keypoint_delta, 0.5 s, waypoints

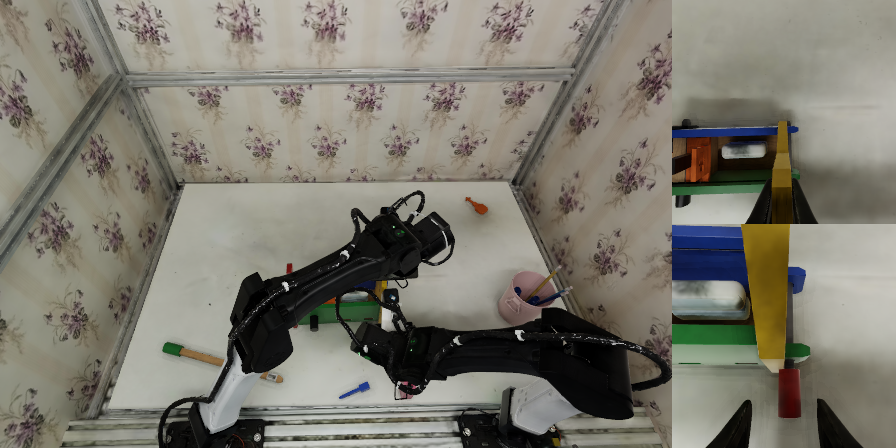R 123 824 368, -2 70 71, 100 -3 6, 46. L 111 686 454, -2 86 51, 100 -1 5, 12. Camera 875, 0 77 64, 100 0 0

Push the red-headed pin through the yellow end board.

R538450421475499489482499508 L500500500488500499512500501
